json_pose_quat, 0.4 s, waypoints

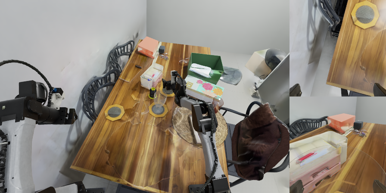R 703 -202 121, 96 24 -10, 24 -97 -2, 92. L 274 353 303, 44 -1 -90, -2 -100 0, 93. Camera -58 12 825, 64 -3 -76, -4 -100 0
{"right": {"position": [0.703, -0.202, 0.121], "rotation": [0.088, -0.738, -0.085, -0.664], "gripper": 0.092}, "left": {"position": [0.274, 0.353, 0.303], "rotation": [0.003, 0.974, -0.007, 0.225], "gripper": 0.093}}

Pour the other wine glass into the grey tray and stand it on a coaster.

{"right": {"position": [0.666, -0.208, 0.125], "rotation": [0.087, -0.717, -0.088, -0.686], "gripper": 0.093}}
